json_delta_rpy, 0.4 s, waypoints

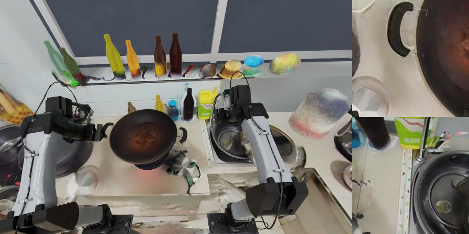R 384 -268 295, 65 6 -76, 7 -100 -1, 73. L 281 324 306, 49 -1 -87, 1 -100 2, 92. Camera -104 -49 812, 69 1 -72, -1 -100 -3

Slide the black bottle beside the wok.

{"right": {"position": {"x": 135.1, "y": 82.6, "z": -20.1}, "rotation": {"roll": 1.1, "pitch": -15.3, "yaw": 5.5}, "grip": 0.78}}
